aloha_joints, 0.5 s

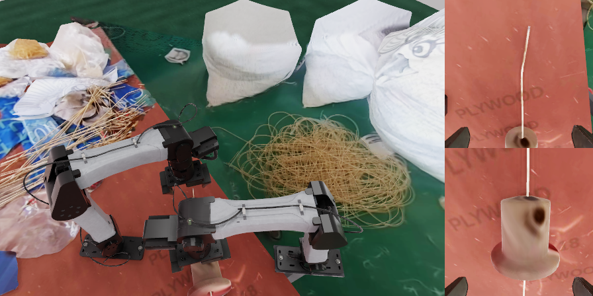R joints 96 102 96 -83 -4 78, -47 14 169, -8 0 -100, 30 -95 -2, 91. L joints -55 92 82 -80 2 -74, 153 77 157, -4 -2 -100, 32 -95 0, 92. Camera -185 -45 869, 57 3 -82, 6 -100 1
[-0.967, 1.605, 1.427, -1.401, 0.041, -1.286, 0.99, 1.677, 1.785, 1.676, -1.457, -0.077, 1.368, 0.99]

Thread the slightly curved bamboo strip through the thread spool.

done
